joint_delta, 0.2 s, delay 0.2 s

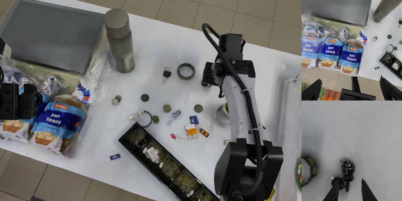R joints 11 146 129 -49 3 6, 580 -100 42, 41 4 -91, 8 -100 0, 34. L joints 28 79 98 -85 7 12, 254 323 309, 42 9 -90, 25 -97 2, 92. Camera 153 -4 782, 35 11 -93, 30 -96 0

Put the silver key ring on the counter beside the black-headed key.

R556373357507516558499
